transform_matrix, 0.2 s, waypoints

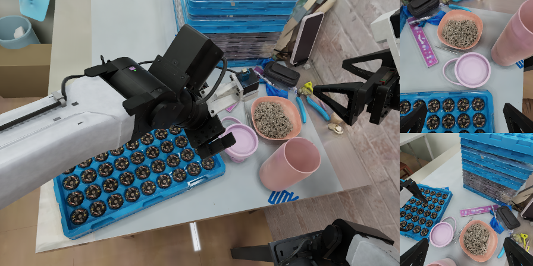R 273 -307 270, 73 45 -51, 51 -86 -2, 94. L 277 -120 151, 13 -62 -77, -98 -19 -2, 94. Camera 65 6 566, 42 -18 -89, -20 -97 10
right matrix: 0.449 0.511 0.733 0.273 0.250 -0.860 0.446 -0.307 0.858 -0.017 -0.513 0.270; gripper: 0.094
left matrix: 0.137 -0.982 0.133 0.277 -0.762 -0.190 -0.619 -0.120 0.633 -0.016 -0.774 0.151; gripper: 0.094

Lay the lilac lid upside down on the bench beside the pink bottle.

right matrix: 0.451 0.503 0.737 0.274 0.247 -0.864 0.439 -0.306 0.857 -0.016 -0.515 0.270; gripper: 0.095
left matrix: 0.146 -0.984 0.105 0.270 -0.764 -0.180 -0.619 -0.116 0.628 0.010 -0.778 0.156; gripper: 0.095
